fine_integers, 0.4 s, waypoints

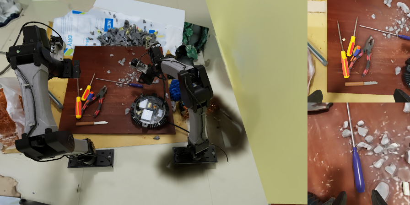R 410 6 85, 21 57 -79, 92 -39 -3, 34. L 275 292 321, 48 0 -88, 1 -100 1, 92. Camera -190 -28 888, 49 -3 -87, -4 -100 2
40979,614,8496,-22299,-14552,-7279,3355,27456,29170,32090,30379,215,7768,9200

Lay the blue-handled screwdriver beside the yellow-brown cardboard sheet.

42351,4618,6616,-20520,-15839,-7573,3330,27455,29168,32091,30378,215,7768,9200
